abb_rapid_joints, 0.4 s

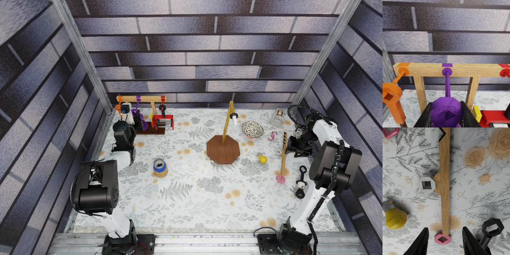R joints -22 117 96 -69 -7 -2, 371 -428 77, 5 12 -99, -34 -93 -13, 44. L joints 4 98 50 47 4 -1, 508 326 229, 100 -1 -2, -1 -100 1, 34. Camera -120 59 893, 63 0 -78, 0 -100 0
T_ROB_R: MoveAbsJ [-21.6,116.6,95.6,-68.7,-7.3,-1.7], vmax, fine, tool0;
T_ROB_R: g_MoveTo 43.7;
T_ROB_L: MoveAbsJ [3.9,97.8,49.6,47.4,4.2,-0.8], vmax, fine, tool0;
T_ROB_L: g_MoveTo 33.7;

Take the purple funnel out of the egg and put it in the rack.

T_ROB_R: g_MoveTo 44.3;
T_ROB_L: MoveAbsJ [3.8,96.9,48.6,47.8,4.3,-0.7], vmax, fine, tool0;
T_ROB_L: g_MoveTo 0.0;
